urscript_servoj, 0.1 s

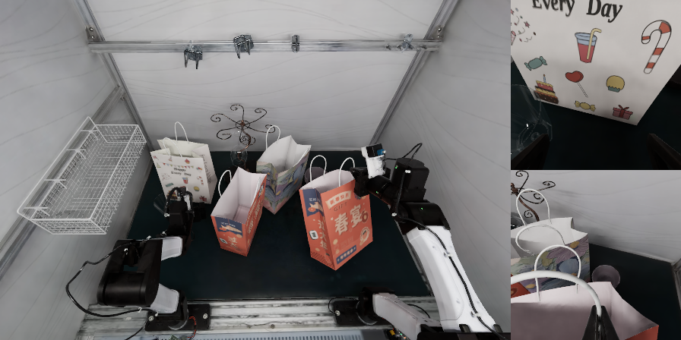R joints -1 60 65 -31 -18 -9, 338 -262 341, 87 28 -40, 31 -95 2, 3. L joints -2 86 23 37 -7 -3, 383 318 92, 89 10 -44, 11 -99 1, 94. Camera -124 65 890, 65 -2 -76, -2 -100 1
servoj([-0.0247, 1.0422, 1.1375, -0.5357, -0.3089, -0.1559]) # right
rq_move(247) # right
servoj([-0.0271, 1.4974, 0.3980, 0.6454, -0.1177, -0.0551]) # left
rq_move(0) # left

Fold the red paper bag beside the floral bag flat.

servoj([0.0648, 1.1589, 1.2703, -0.7552, -0.0711, -0.1307]) # right
rq_move(255) # right
